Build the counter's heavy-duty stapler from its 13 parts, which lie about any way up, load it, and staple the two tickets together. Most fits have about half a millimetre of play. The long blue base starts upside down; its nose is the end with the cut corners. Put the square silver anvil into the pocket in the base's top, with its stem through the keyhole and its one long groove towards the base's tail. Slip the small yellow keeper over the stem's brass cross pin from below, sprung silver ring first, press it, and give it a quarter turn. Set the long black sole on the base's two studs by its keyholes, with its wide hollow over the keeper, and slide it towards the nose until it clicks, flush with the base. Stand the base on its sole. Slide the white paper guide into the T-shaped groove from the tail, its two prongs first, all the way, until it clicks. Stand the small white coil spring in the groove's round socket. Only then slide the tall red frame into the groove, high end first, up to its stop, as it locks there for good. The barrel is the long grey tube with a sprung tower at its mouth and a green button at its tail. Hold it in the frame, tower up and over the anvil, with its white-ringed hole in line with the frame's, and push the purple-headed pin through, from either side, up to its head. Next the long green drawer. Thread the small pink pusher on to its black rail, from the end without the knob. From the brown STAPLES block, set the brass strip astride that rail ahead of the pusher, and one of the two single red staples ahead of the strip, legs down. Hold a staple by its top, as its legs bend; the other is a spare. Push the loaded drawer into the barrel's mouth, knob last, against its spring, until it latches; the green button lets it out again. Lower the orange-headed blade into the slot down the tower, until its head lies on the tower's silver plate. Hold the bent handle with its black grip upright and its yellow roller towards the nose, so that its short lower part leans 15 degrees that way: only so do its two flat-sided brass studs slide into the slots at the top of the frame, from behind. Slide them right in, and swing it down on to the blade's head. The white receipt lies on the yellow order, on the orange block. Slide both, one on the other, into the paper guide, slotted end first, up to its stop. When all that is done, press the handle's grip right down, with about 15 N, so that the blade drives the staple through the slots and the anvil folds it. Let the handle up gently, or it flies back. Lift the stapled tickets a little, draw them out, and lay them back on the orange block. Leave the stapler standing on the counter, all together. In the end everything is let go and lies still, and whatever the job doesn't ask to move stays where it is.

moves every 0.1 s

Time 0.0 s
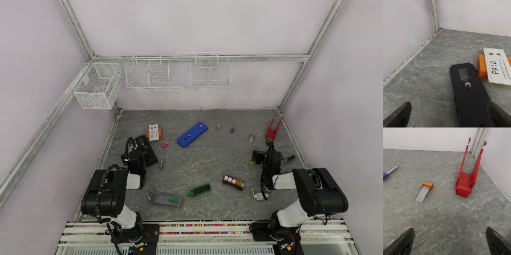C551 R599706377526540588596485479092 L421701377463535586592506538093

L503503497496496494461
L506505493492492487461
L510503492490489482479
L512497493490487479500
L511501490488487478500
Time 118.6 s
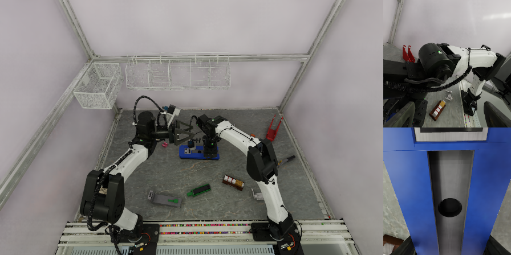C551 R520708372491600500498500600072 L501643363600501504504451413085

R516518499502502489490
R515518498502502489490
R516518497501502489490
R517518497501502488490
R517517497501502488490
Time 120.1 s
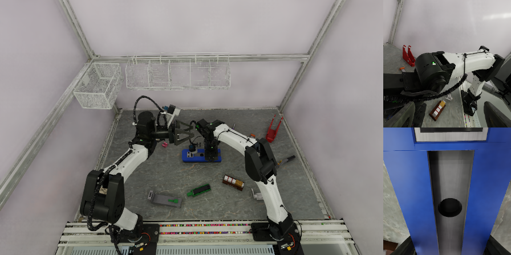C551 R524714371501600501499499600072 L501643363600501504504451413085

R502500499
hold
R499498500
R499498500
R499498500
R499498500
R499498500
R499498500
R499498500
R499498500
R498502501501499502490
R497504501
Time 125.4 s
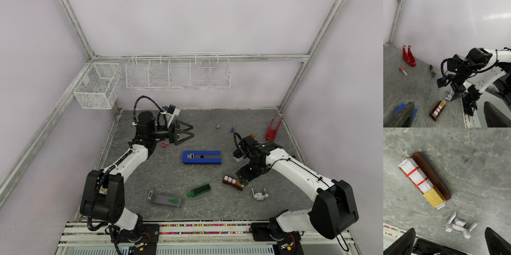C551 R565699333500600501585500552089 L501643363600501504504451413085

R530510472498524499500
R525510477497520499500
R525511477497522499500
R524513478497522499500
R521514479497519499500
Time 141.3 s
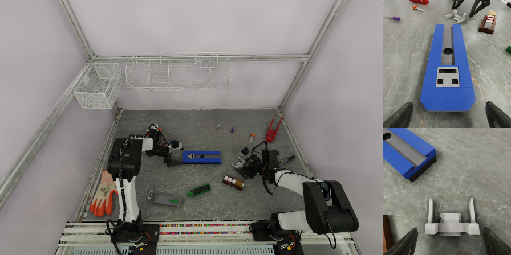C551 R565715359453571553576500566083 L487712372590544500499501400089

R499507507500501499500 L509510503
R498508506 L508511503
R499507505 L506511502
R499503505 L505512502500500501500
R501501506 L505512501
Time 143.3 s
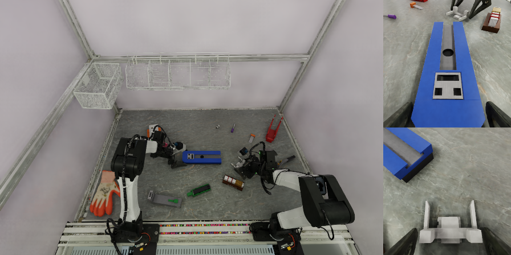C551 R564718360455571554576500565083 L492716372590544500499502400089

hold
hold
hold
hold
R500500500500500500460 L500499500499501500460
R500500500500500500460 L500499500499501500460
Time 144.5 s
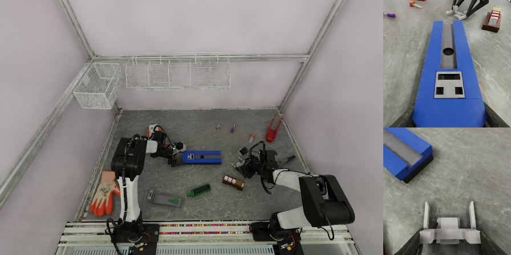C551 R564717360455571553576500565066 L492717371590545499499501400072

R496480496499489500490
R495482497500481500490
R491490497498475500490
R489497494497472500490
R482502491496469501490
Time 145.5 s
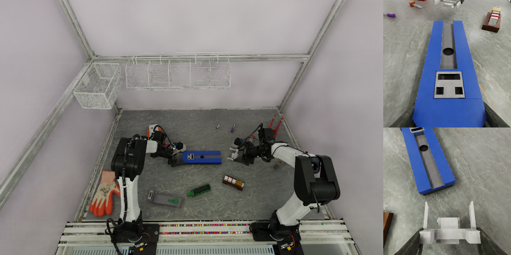C551 R557707370434571525531495595066 L492717371590545499499501400072

R478508489495469501490
R480508488495472501490
R485508485494478502490
R487507482493486502490
R488507482493491502490
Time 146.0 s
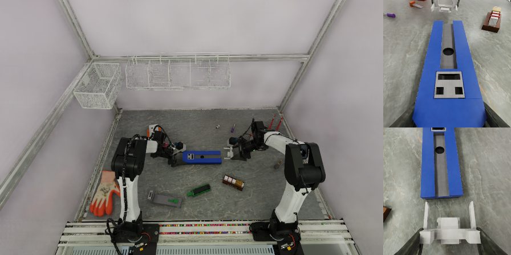C551 R552708372432572509506494600066 L492717371590545499499501400072

R488507486493495502490
R489506489493496503490
R490507490493497503490
R489507490493498503490
R488507489493498502490
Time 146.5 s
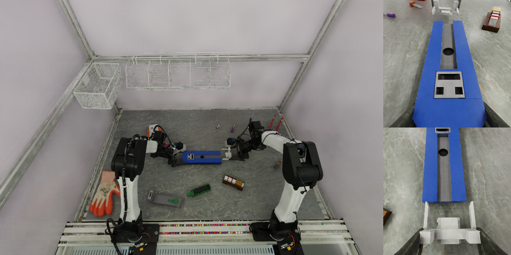C551 R549709372431572505502494600066 L492717371590545499499501400072

R489506490494498502490
R492506491494499502490
R495506491494499502490
R496506491494500502490
R496506491493499502490
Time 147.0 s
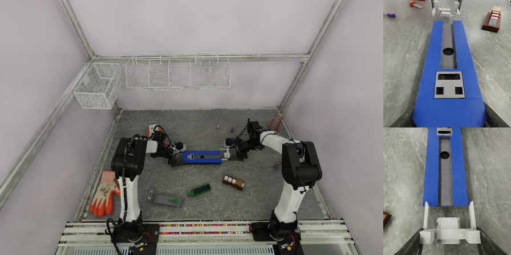C551 R548709372431572505501494600066 L492717371590545499499501400072

R496506490493499502490
R497505491494499502490
R497502492495500502490
R498500494497500502490
R499500495
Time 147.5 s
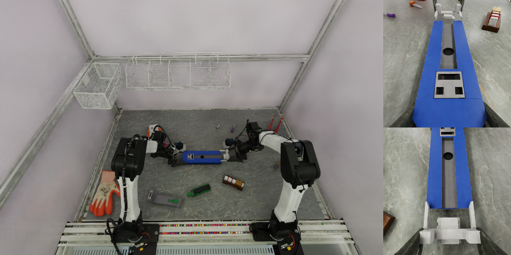C551 R547710370430571501501499600066 L492717371590545499499501400072

R500501496
R501502497
R501502498
R501502498
R501502498
hold
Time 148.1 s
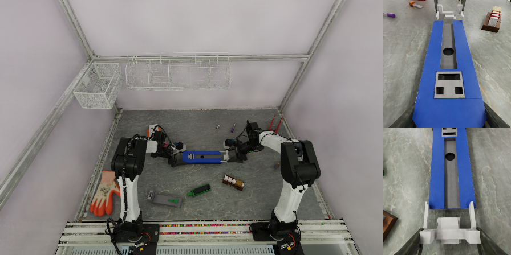C551 R547711369429571500501500600066 L492717371590545499499501400072

hold
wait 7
R499500502
R497501503
R496501504
R495502504500500499490
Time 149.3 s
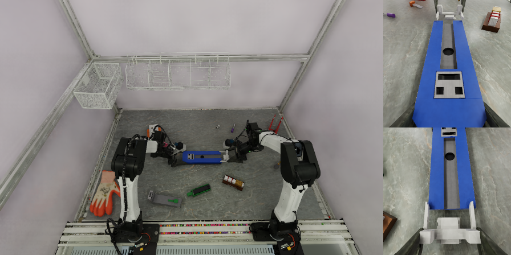C551 R546711369429571501501500600066 L492717371590545499499501400072

R494502504
R493503505500499499490
R495503506
R497502507
R498500507
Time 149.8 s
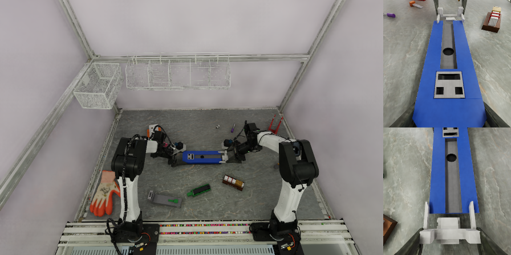C551 R545712369429571499500502600066 L492717371590545499499501400072

R498499507
R499499507
R499500505
R500501503
hold
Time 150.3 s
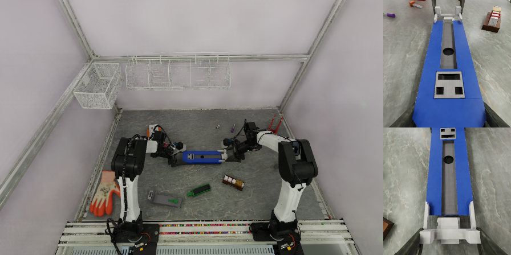C551 R544711370429571500500500600066 L492717371590545499499501400072

hold
hold
hold
hold
hold
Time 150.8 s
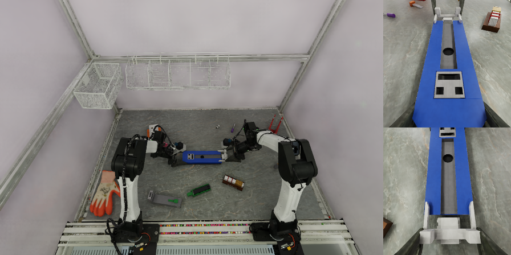C551 R544712371430571500500500600066 L492717371590545499499501400072

R498500500
R495499501
R493499500
R492499500
R493499500
R494499501
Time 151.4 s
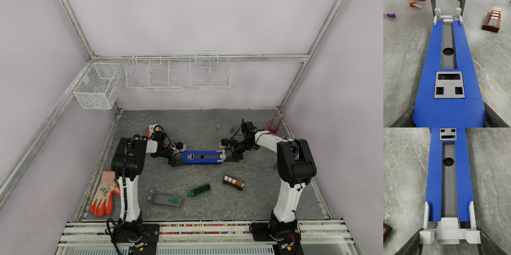C551 R542712371430572499500500600066 L492717371590545499499501400072

R493499500
R493498500501500502490
R495499500
R497499500
R498499499
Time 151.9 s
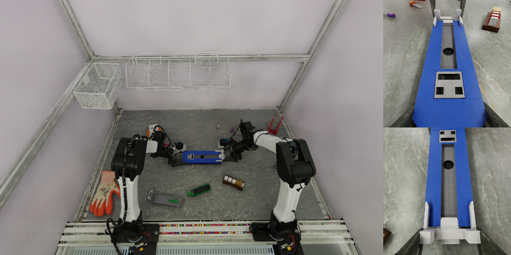C551 R540712371430572500500500600066 L492717372590545499499501400072

R498499499
R498499499
R498499499
R498499499
R499498499
hold
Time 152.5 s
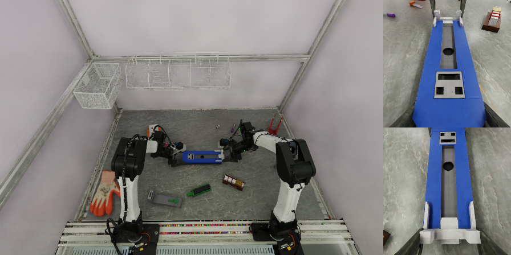C551 R540712371429571500500500600066 L492717372590545499499501400072

hold
hold
R494498501 L497508498498499504490
R489498502500501500490 L494517496497498507490
R481498503 L493520494496498508490
R476498503 L493523493494498509490
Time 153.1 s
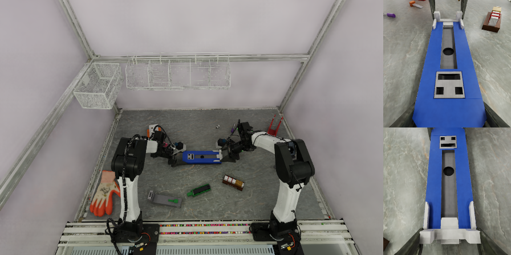C551 R536712371429571500500500600066 L492717372589545499499501400072

R473497504 L493523493494498509490
R470497504 L493522493494498508490
R469497504 L493522493494498508490
R467498504 L493522493494498508490
R467498504 L493522493494498508490
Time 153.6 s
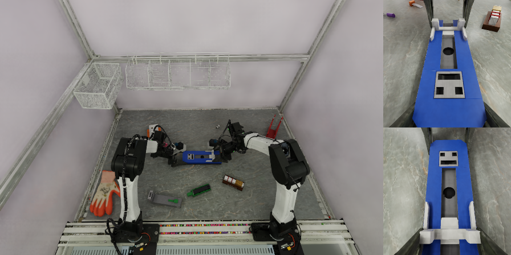C551 R526712370430571501500499600066 L492717371589545499499502400072

R467498504 L493522493494498508490
R467497503 L493522494494498508490
R467497503 L493521494494498507490
R467498503 L493520494495498507490
R467497502 L493520495495498507490
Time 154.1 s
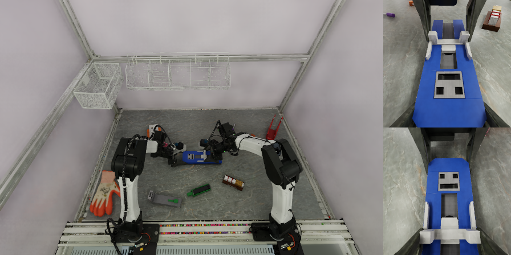C551 R515712370430571501500499600066 L492717371589545499499501400072

R472497502499500502490 L493520494495498507490
R476496502 L493520494495498507490
R479496502500499502490 L493520495495498507490
R480495502501498502490 L493520494495498507490
R479491501502496505490 L495519494495498506490
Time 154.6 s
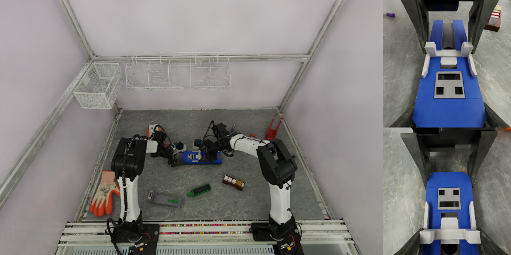C551 R508712370429571501500499600066 L492717371589545499499501400072

R478487499502495507490 L497518494495499505490
R476483498503494509490 L498517493495499505490
R474480498503493510490 L499516492495500504490
R473479497504493511490 L500516492495500504490
R472477496504492511490 L501516492495500504490
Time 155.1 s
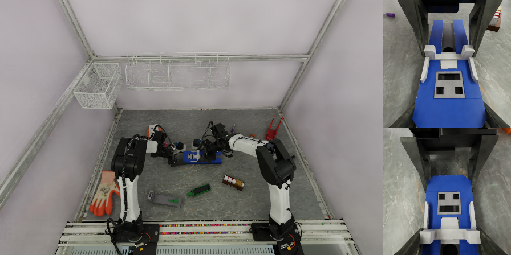C551 R507712370429570501500499600066 L492717371589545499499501400072

R473478496504492511490 L501516492495500504490
R473478497504492511490 L501516492495500504490
R480482498503494508490 L500513493496500503490
R485486499503495506490 L499511495497500503490
R488489500502496504490 L499509496497500502490
R489490500502496504490 L499509496497500502490
R491492501501497503490 L499507497498500501490
R494494501501498502490 L499506497
R496496501500498501490 L499504498
R498498502500499500490 L499503499499500500490
R498498502 L499503499
R500499503499500499490 L498500500
R502500503 L498498502500499499490
R502500503 L498498502
R502500503 L498498502
R501500503 L498498502
R501500503 L498498502
R501500502 L498498502
L499498501
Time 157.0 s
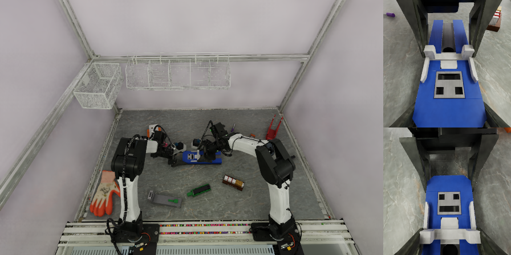C551 R507712370430571500500501600066 L492717371589545499499501400072

L499498501
hold
hold
hold
R499500501500500500519
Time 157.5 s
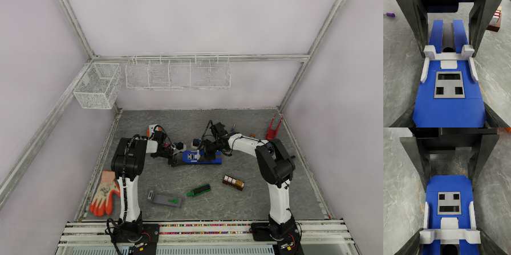C551 R506711370430571499500500600066 L492717371589545499499501400072

R499500501500501500519
R499500501500501500517
hold
hold
hold
L500499500500500499519
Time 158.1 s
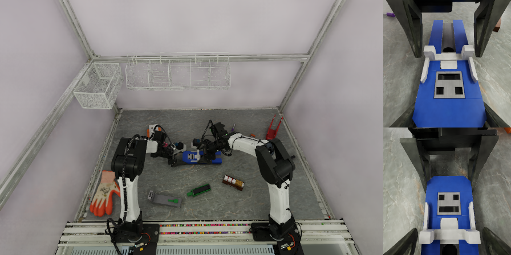C551 R506711371430571499500500600083 L492717371589545500499501400072

L500499500500500499519
L500499500500500499517
L500498501
L500498502
R501502500 L501498501
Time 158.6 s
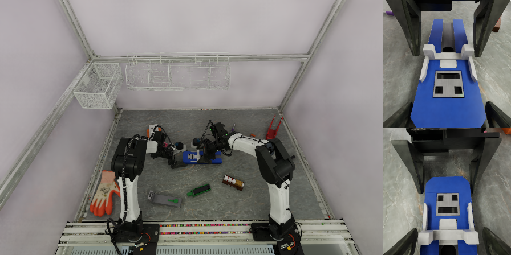C551 R506711371429571500500500600083 L492717371589545500499500400089

R508496497500499499500 L493494499
R515490494499497499500 L485491497501502500500
R522480494499496501500 L477487496
R526470494499495503500 L475482497
R528463504500494508500 L478479509501502501500
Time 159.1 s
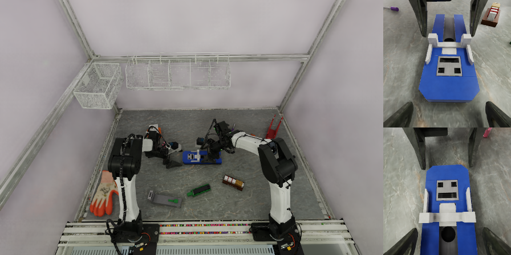C551 R513710371430571498500504600083 L484716372588547501501500400089

R528460513501492512500 L482480518501501503500
R523464516502491512500 L487483520500501504500
R518478516501491512500 L490492524500500505500
R514497512497490510500 L491500527499498506500
R513510511495490509500 L490504533500496507500
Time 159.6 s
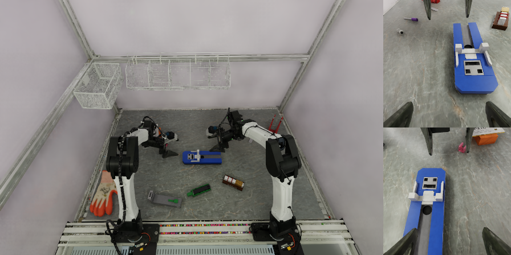C551 R523702383422562497496500600083 L479706384587548506502509400089

R510508506495491507500 L491507527500496506500
R510503505497493507500 L495505531503495506500
R509499506498493508500 L499504536505494506500
R509500509498494508500 L501502545509493506500
R507502505497495507500 L503503539508494505500
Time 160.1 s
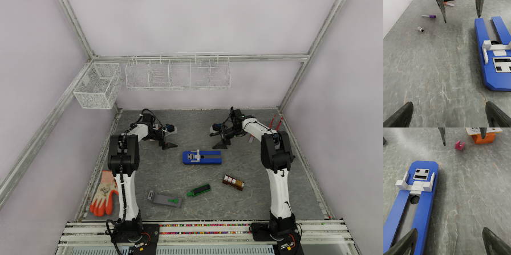C551 R527706390418557492491500600083 L477704397584551516508518402089

R507504501496495506500 L506503540510492503500
R506503500497495505500 L511503543510490502500
R506502503497495505500 L515502549512489502500
R505502501497496505500 L522502551511487501460
R506501499497497504500 L525501552511485499460
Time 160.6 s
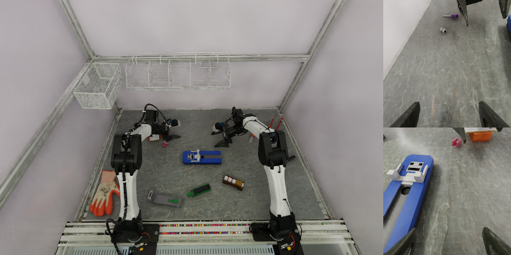C551 R530709395417554490488499599083 L480703409582550530517528406072

R505501498496498503500 L528498553511483498464
R502498497497498503500 L521497543509486498485
R500497495497498503500 L525498540505485497492
R500497493497498503500 L529499539501483497500
R499496493496499503500 L535500541499481496500
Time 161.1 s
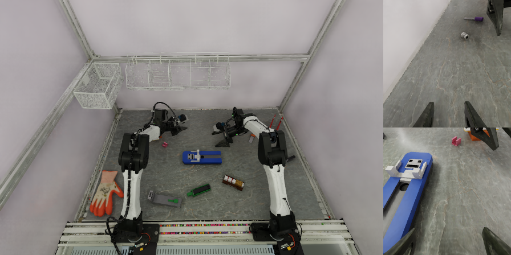C551 R531710396416554490487499599083 L491703421577546545534531411037

R499497493496499503500 L543504534495481496500
R500497493496499503500 L545508527491480496500
R500497494497499502500 L537508523491481497500
R500499496 L536509519490481497500
R500499498 L536511516489480498500
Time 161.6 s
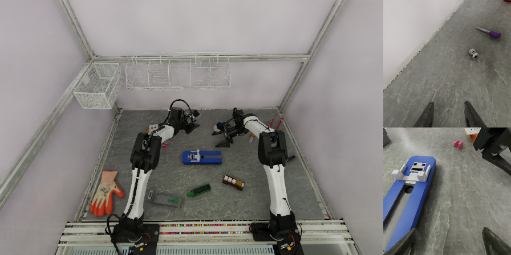C551 R531709394415551487486502599083 L509705427571548552550519415037

L534513513488481498500
L538516507488482498500
L539517503489481498500
L536516502491482498500
L533514499494483497500
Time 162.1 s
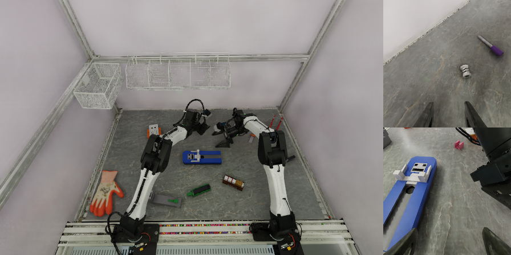C551 R531709394415551487486502599083 L525709425563554555563505423037

L527511499497485497500
L521509501500486496500
L515508504502488497500
L512510506503491498500
L510514506502493499500
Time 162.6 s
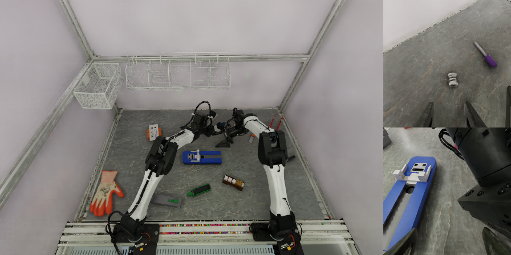C551 R531709394415551487486502599083 L531710423559555559571500430037

L511516505502495500500
L513514503502497500500
L516509505504498500500
L514502507505498499500
L512499508505498499500
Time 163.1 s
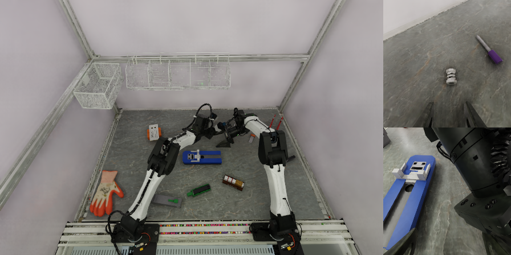C551 R532709394415551488487502599083 L533714422558557559572499431037

L510499507505498499500
L509500507505498499500
L509500507505498499500
L509500507505498500500
R498499499 L509500506505499500500
R497499497 L507500503504499500500
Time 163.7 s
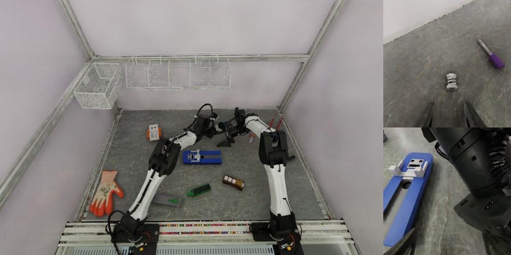C551 R533710396416553490488501599083 L534714424557555561573500432037

R495498496 L504500502
R493497495 L503499501
R493497495 L503499500
R493497495 L503499499
R493497495 L503500499
R494497495 L503499499
R494497495 L503500499
R494497495 L503499499
R494497495 L503499499
R494497495 L503500499
R494497495 L503500499
R494497495 L503499499
R494497495 L503499499
R494497495 L503500499
R494497495 L503500499
R494497495 L503500499
R502496494499498502500 L503500499
R510496493498497502500 L503499499
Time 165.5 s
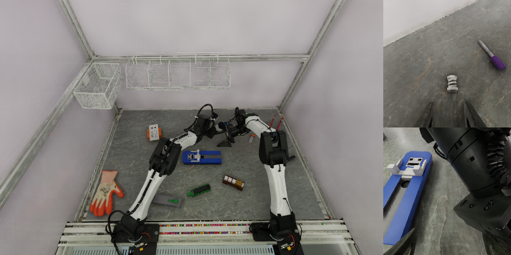C551 R534710396416553490489501599084 L534714424557554562573501432037

R516496494498498501500 L503500499
R520497497
R529496500499504498500 L498502500
R537495503501508495500 L495503501
R547489503501513492500 L493504501
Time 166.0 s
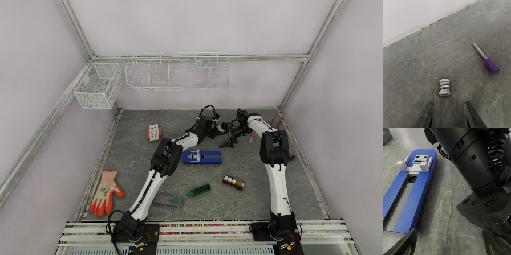C551 R538710393416553487488505599084 L537715423558552562573502431037

R555479503503516489500 L492501502
R557474508506517487500 L494497501
R562472507506518484500 L496497500
R564475502504520482500 L496497500
R563480498502519482500 L496497500
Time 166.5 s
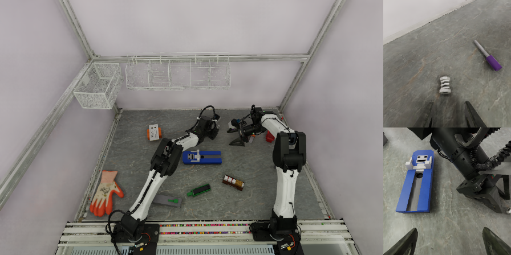C551 R552698391419559501503503600084 L537716423557553562573502431037

R561482498502519482500 L497496501
R554486501503516484500 L498495501
R548491500502515485500 L499495500
R541496501501512487500 L501493500
R537499501501511489500 L502493500
